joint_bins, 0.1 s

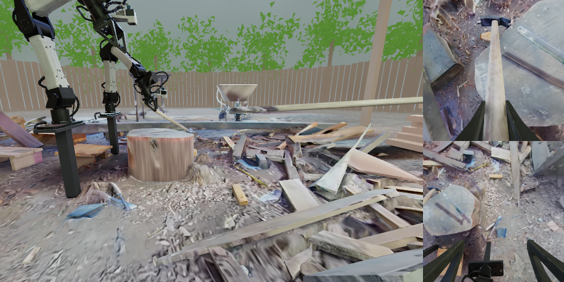R joints -14 77 99 -83 -5 -12, 278 -323 588, 48 -2 -88, -2 -100 2, 94. L joints -29 96 56 -33 -15 -19, 321 140 328, 38 8 -92, -11 -99 -13, 29. Camera 523 -1158 404, 12 97 -22, 99 -12 0

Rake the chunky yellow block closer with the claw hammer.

128 128 128 128 128 128 255 122 128 125 125 123 123 0
